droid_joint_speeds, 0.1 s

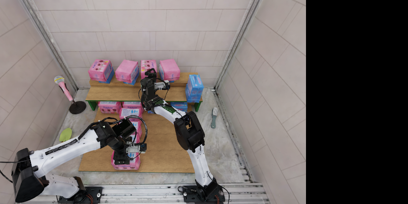R joints 33 128 104 22 44 91, 586 -61 276, 98 -19 -2, 2 0 100, 92. L joints -52 82 67 -64 9 38, 152 65 140, -1 -24 -97, 100 -3 0, 81. Camera -105 -59 860, 64 0 -77, -1 -100 -1

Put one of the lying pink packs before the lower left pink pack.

[0.00, 0.00, 0.00, 0.00, 0.00, 0.00, 0.00, 0.02, 0.00, 0.01, -0.02, -0.01, 0.03, 0.12]
